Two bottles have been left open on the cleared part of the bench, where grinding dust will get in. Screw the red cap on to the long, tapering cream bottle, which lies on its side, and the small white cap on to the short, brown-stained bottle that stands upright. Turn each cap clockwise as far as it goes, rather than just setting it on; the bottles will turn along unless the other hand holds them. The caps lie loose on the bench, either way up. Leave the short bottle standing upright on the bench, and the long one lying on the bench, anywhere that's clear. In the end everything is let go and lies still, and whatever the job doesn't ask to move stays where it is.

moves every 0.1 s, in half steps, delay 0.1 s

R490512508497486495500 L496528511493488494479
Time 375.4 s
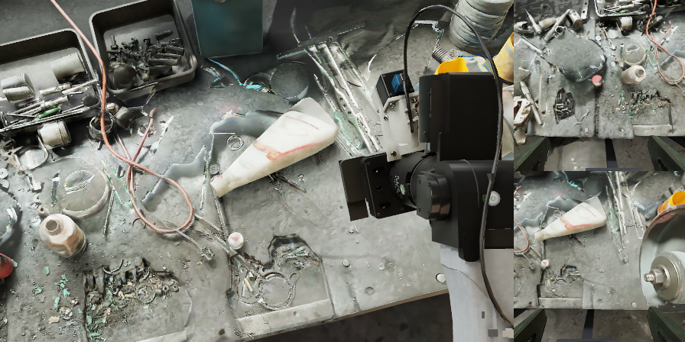C568 R539652309489589544597500525092 L399649275487587547597502524093

R480524516496472491500 L491556521488476489479
R480526516496472491500 L491556523488476489491
R473528521496466489500 L491562525484470488500
R469528522497460487500 L490564528486466489500
R473524521498464489500 L491554525488470491500
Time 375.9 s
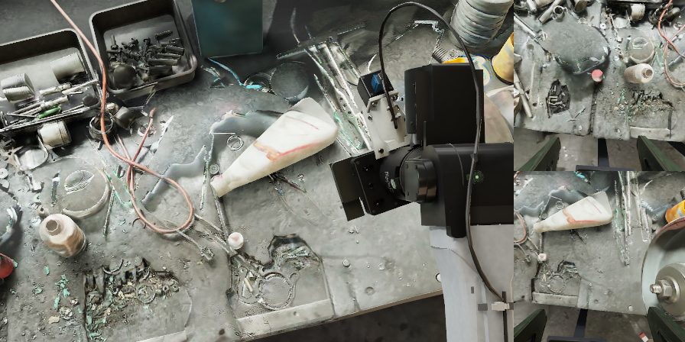C568 R537657312488591539593496537092 L398659278487591538594498535072

R473528521499462487500 L491562525486468489500
R471528522499458487500 L490564528486464489500
R472524518498464489500 L491554525490470492500
R471528520497462487500 L491562525486468489500
R469528522497458487500 L490566528486466489500
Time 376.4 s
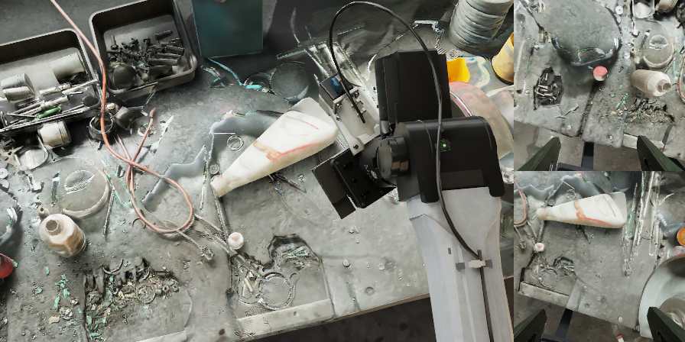C568 R533663316487593533582492556092 L396672282488596526585496553072

R473524519498464489500 L493556525488472491500
R475524523501462488500 L495564525486468489500
R470522526501458488500 L492566529486466489500
R475520521500464490500 L495556525488470491500
R474520525501462488500 L494562527486468491500
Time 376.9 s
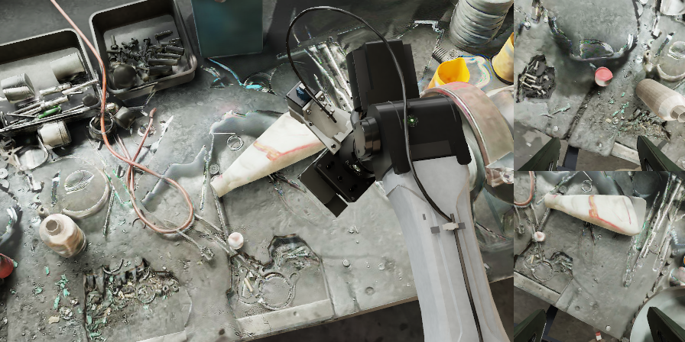C568 R528669319486596525567490574092 L394685286493599513573497568072

R471516529503458488500 L493562533488466491500
R472510527502464490500 L491550531491472494500
R471512533504460489500 L491552535491470492500
R468510534504458489500 L489552541493468492500
R473504531506464491500 L489540541497472495500
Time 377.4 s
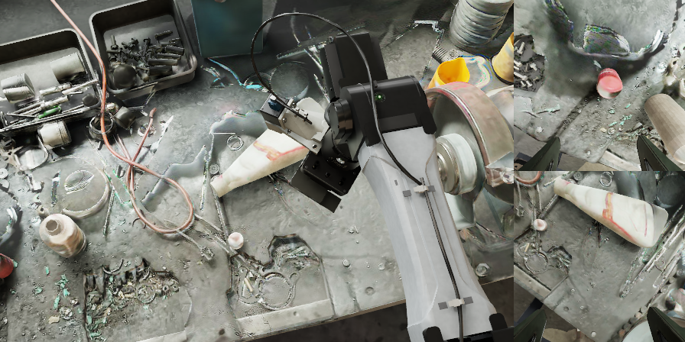C568 R524676323488598517549490587092 L393698289498600499560502580072

R471510533504460491500 L493552531499480496500
R468512534504456489500 L494556527505486497500
R471506529504464491500 L498542518503490497500
R469512528502460490500 L506532499497494495500
R469514532503456488500 L506516501499496496500
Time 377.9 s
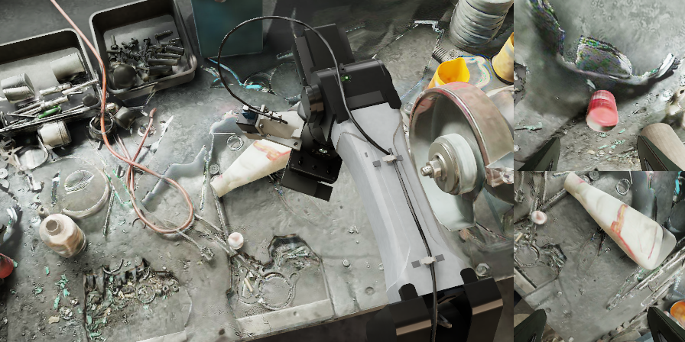C568 R519681327491599512527490596092 L391708293499600497552503586072

R464522535501450486500 L505508503
R462530533497446483500 L505506505
R462528535497446483500 L505508505
R462526535499444484500 L503506503
R462526535499444485500 L504506501
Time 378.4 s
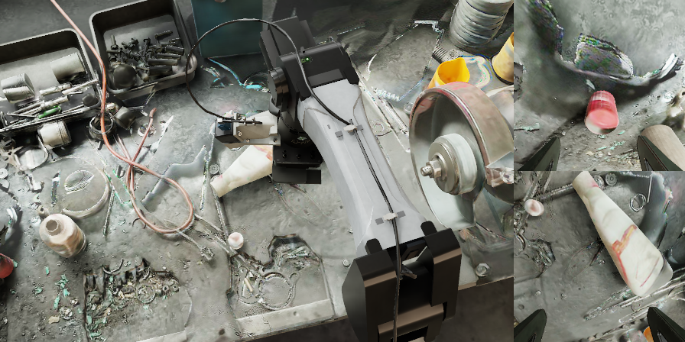C568 R513688333497600507497493600092 L392709294500600498550502586072

R464528533497444485500 L502506500
R464530535497444485500 L500504500
R464530535497444483500
R464532533497444485500
R467530532499448485500
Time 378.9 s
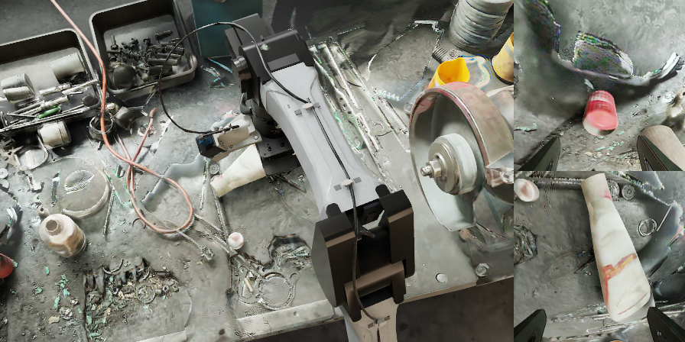C568 R506696340506600502465500594092 L392710294501600497550502587072

R474520525500460490500
R484518517501472494500
R491516512503482497500
R492518509502488498500
R495524505500492498500
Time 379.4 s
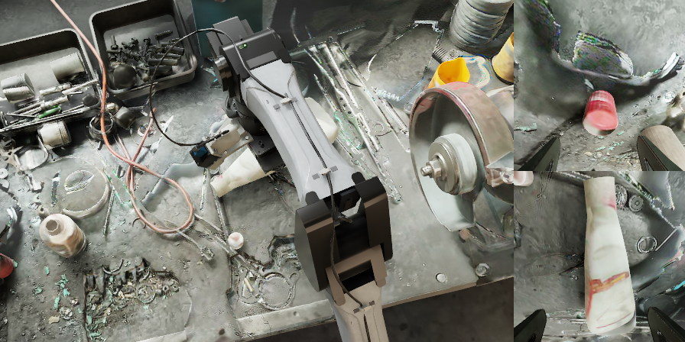C568 R503701343510600502448503585092 L392710294501600497550502587072

R496526499498492498500
R496526499498494498500
R496524499498494498500
R496520501498494498500
R496516501500494498500
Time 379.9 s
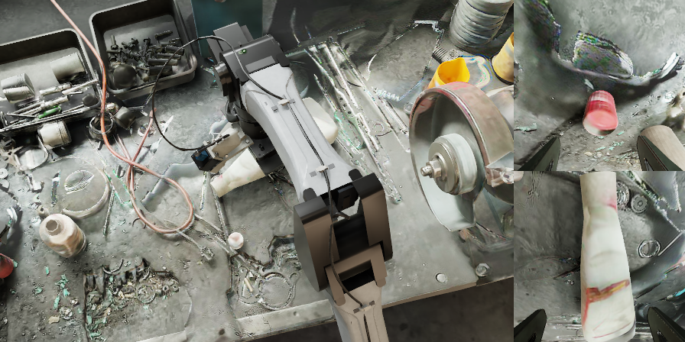C568 R503705343510599502447504584092 L392710294501600497550502587072

R494514499
R497512497
R494504499
R494502501
R494502501
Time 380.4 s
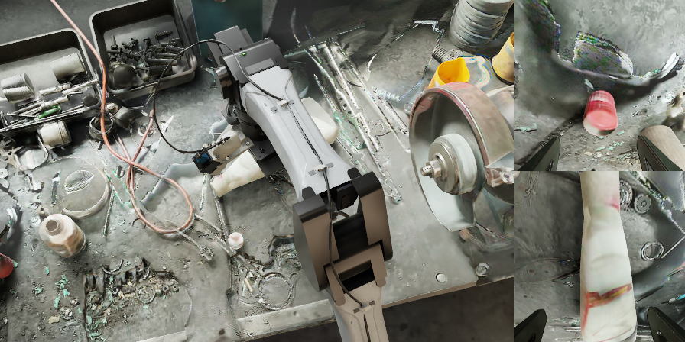C568 R503707343511599502446504584092 L392710294501600497550502587072

R494502501
R496502499
hold
hold
hold
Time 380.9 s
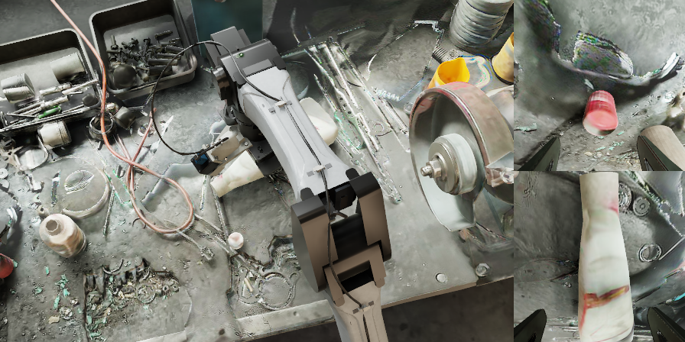C568 R502707343511599503445504583092 L392710294501600497550502587072

R498512508498496500500 L500516502499500494500
R497524516498490500500 L499530504500500490500
R500534518498490500500 L502542502499500487500
R504534519500494500500 L503544497498500489500
R509530516 L503542495499500494500
R516534510 L503538495
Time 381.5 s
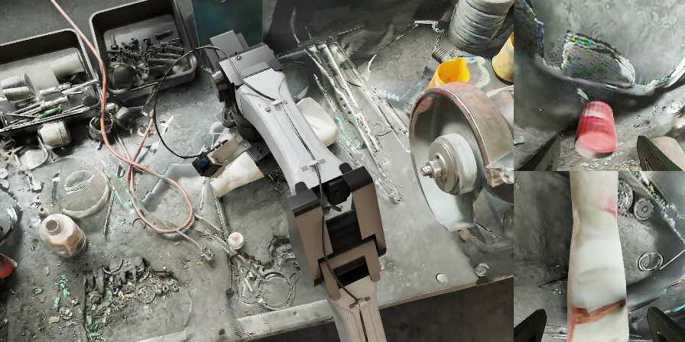C568 R501712346511599503440504580092 L392716295505600497550500587072

R516530503 L501526494
R518530504 L501514494
R519528506 L501504496
R521530507
R522524505
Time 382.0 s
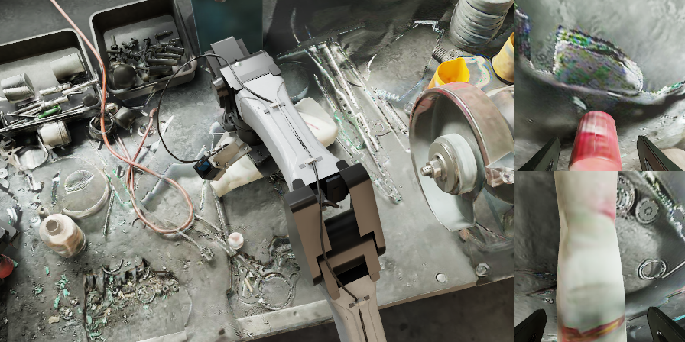C568 R501716346510599504439503579092 L393720294506600497550500587072

R522522505
R521522507
R521524507
R521524507
R520522504
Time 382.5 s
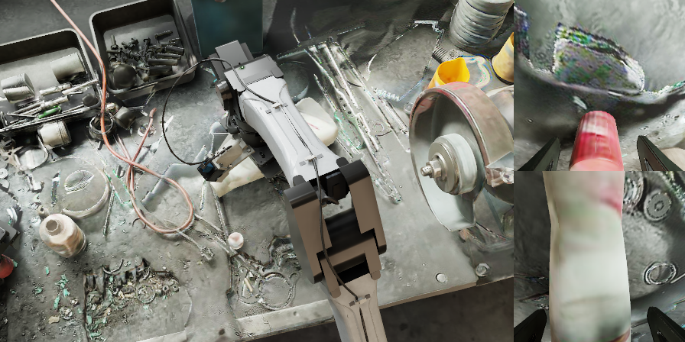C568 R502719347510599504439504579092 L393720294506600497550499587072

R518516502
R518512504
R516510503
R516508503
R516508503
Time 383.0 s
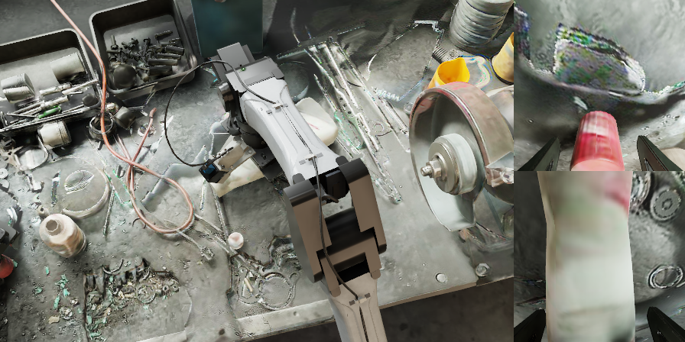C568 R503721347511599503439504579092 L393720294507600497550499587072

R514508503
R508506502
hold
hold
hold
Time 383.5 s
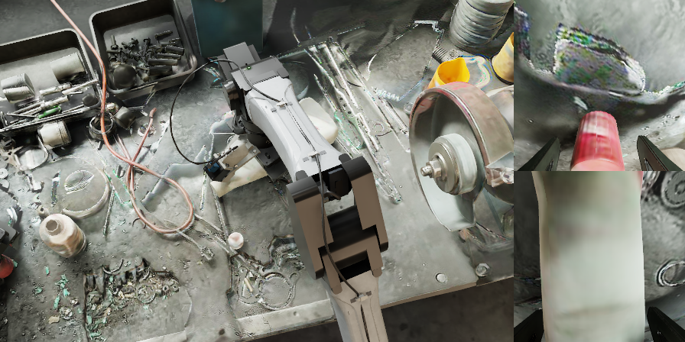C568 R505722347511599502440505580092 L393720294507600497550499587072

hold
R500498500500500500460 L500500502500500500460
R500498500500500500460 L498500500500500500460
R500498500502500500460 L500500502500500500460
R500498500500500500460 L500500502500500500464
R500498500500500500460 L500500502500500500464
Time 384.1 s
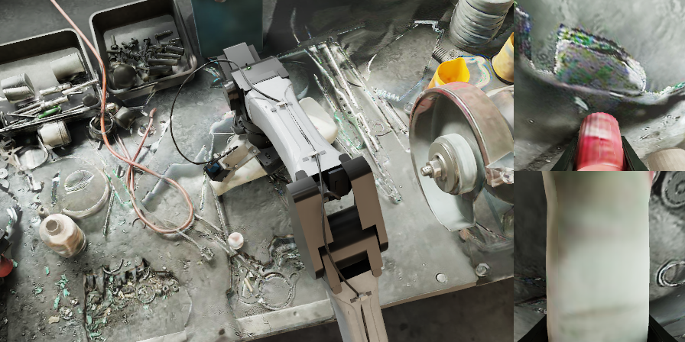C568 R505722347511599502440505580069 L393720294506600497550499587036

R500498500500500500460 L500500502500500500464
R498470500 L504472501500500498490
R498440500 L506444501501498496490
R482420488498500508490 L524422501507492487490
R464410486502502519490 L539410510519486479490
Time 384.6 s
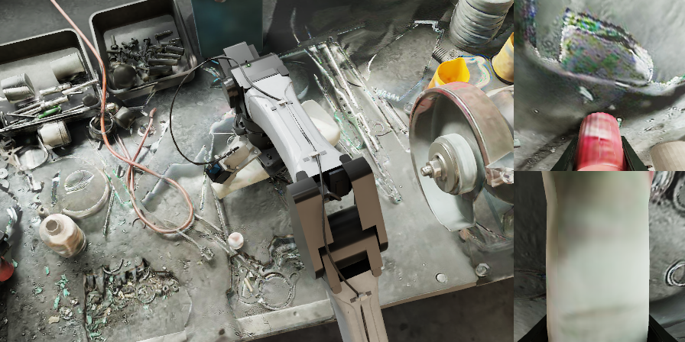C568 R506719345513599498441509580069 L394718292509599493550501587036

R448420464498502526490 L551410509522482474490
R436418454497504532490 L553412509522478472490
R424410443496506536490 L556420506520478472490
R419412428494506538490 L557428502516478471490
R419420421490506539490 L558432496515478470490
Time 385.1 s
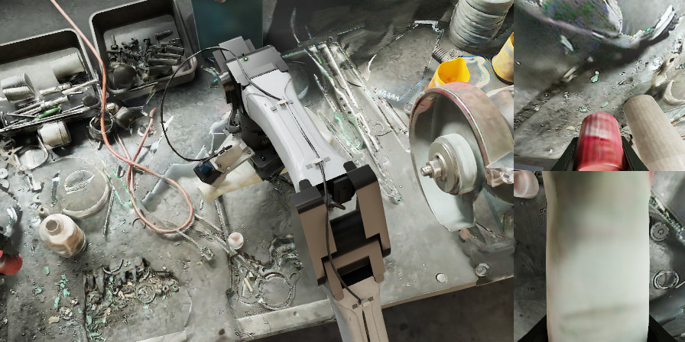C568 R500712338502600491441509580069 L403707293525597504541486590036

R421426420488508538490 L561436491513478468490
R439436440491506531490 L549450490509482475490
R439434440491506531490 L549450490507484475490
R437432433489506532490 L553448489508482473490
R429426421488508536490 L560442486509482469490
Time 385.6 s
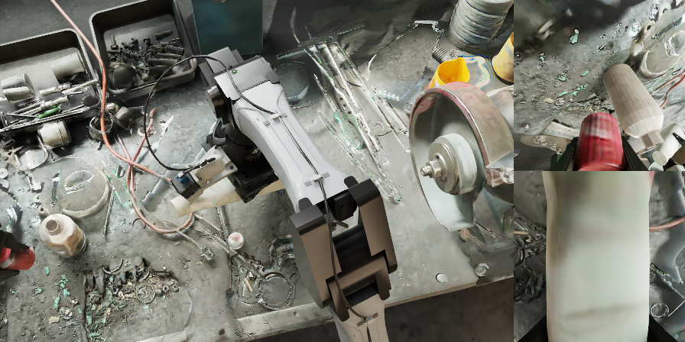C568 R489707325485597481442508581069 L412699292540591514527474593036

R440430438491506531490 L549450490507484475490
R437430440491506533490 L551448490509486475490
R434432435491508535490 L556448487508484473490
R429428421488508538490 L563440485509482469490
R438430438491506533490 L549448490507486475490
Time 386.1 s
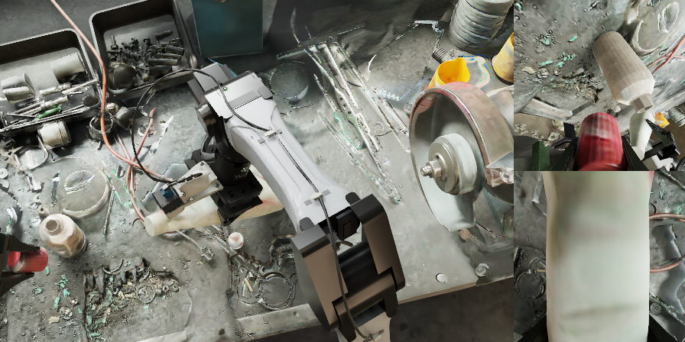C568 R480702313471592473444507582069 L420692290551583522513467593036

R455438460495504525490 L559444492510484472490
R472450480498504518490 L572438491511482466490
R479458483501502515490 L568442490509486467490
R483458486501502513490 L572432489510484463490
R483458486501502513490 L574434489510482461490
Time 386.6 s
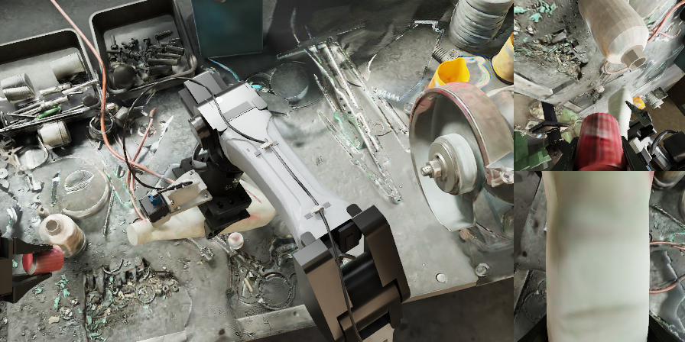C568 R477699310466589470445507583069 L428684289560573533500459591036

R484462488504500511490 L568442486508484465490
R488474491502500509490 L565442485505486466490
R495488497 L558452486501486467490
L556458485498488469490
L550462484498490471490
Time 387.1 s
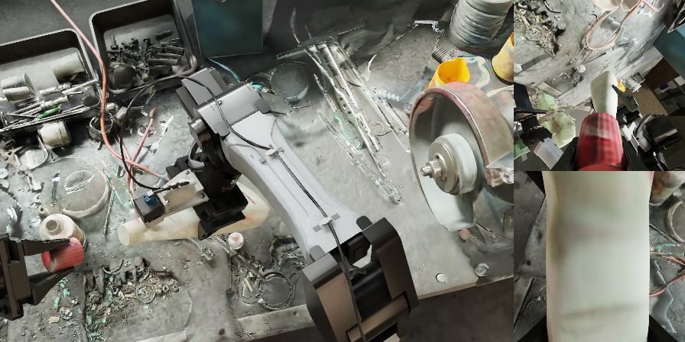C568 R475694308460587471445502583069 L438676289567560545484453587036

R502504502 L538472486496494479490
R502504502 L533484489495498485490
R502504502 L532492495496500489490
R502504502 L531494496498500491490
L531494496498500491490
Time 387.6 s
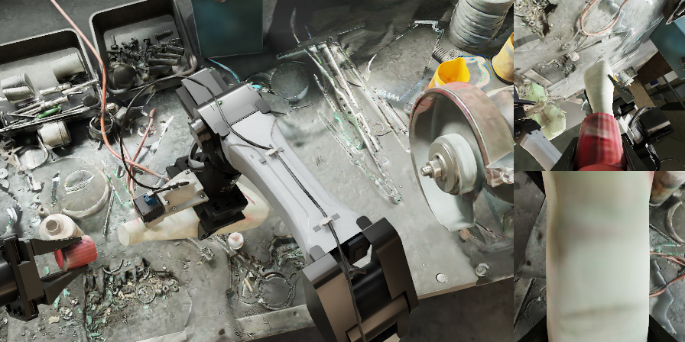C568 R474694308460587471445502583069 L443674289569554548477454586036

L529494496500500492490
L528496496497500493490
L524494493497500495490
L518492492
L512492490
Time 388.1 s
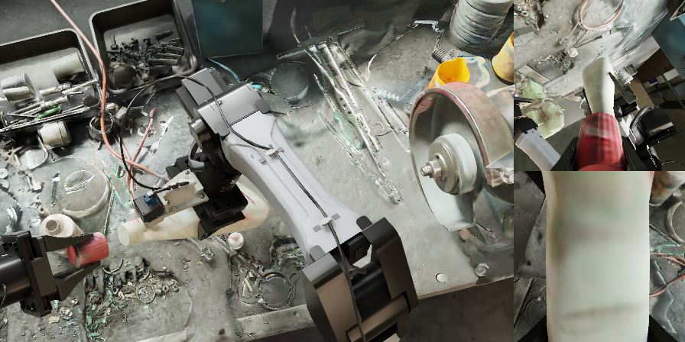C568 R474694308460587471445502583069 L446675290571552547475456586036

L510492492
L510492492
L510492492
L508492493
L505496497
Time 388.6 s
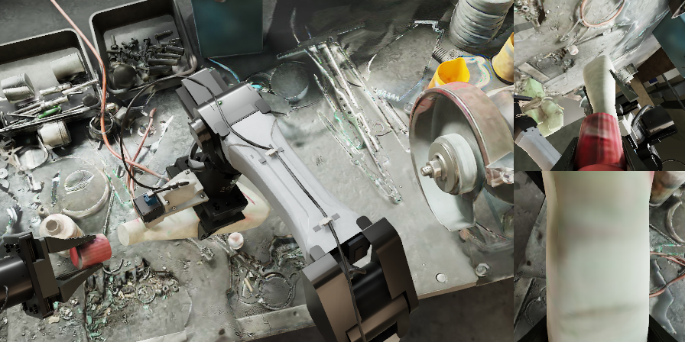C568 R474694308460587471445502583069 L447674290571552547475456586036

hold
hold
hold
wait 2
L507494504
L512490509
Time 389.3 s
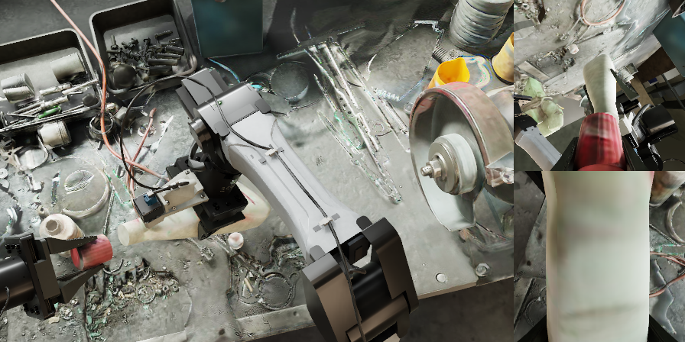C568 R474694308460587471445502583069 L448674289571552547475456586036

L518486512498500502490
L517480516
L509480516
L500478518
L497482516
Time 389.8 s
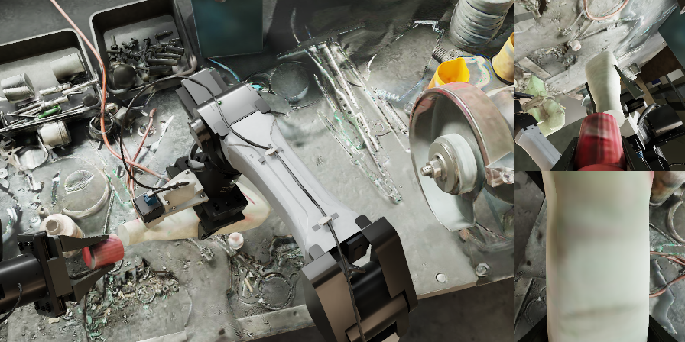C568 R475694308461587471445503583069 L452673290571553545476458587036

L497482516
L497482516
L497480516
L497486512
L499496506
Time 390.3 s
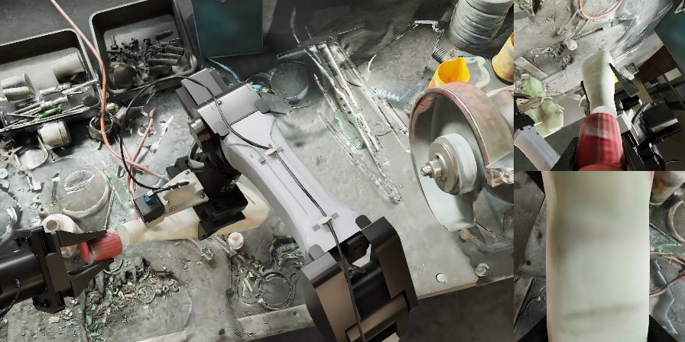C568 R475694308461587471445503583069 L451671291571553547475456586036

hold
hold
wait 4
L505508497498504502490
L509518494496506501490
L515520497496506501490
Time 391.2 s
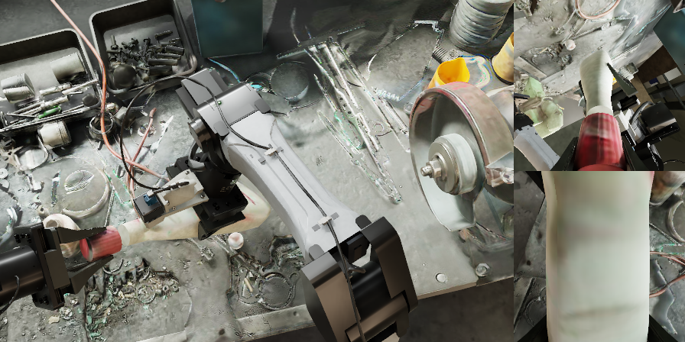C568 R475694308461587471445503583069 L451671292571553546476457587036

L518520500
L515518499
L510520500
L511524498
L511526498494500499490
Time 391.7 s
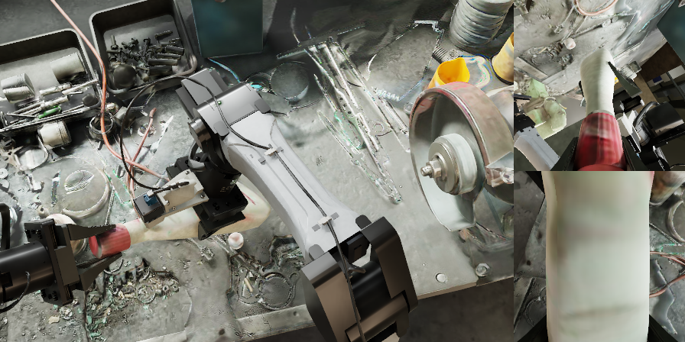C568 R475694308461587471445503583069 L454672293571553545478455587036

L515528495492500498490
R497496497 L517534496490500498490
R493494494 L516536493490502498490
R491492494 L513536488488502497490
R488492491497498505490 L511534488488502497490
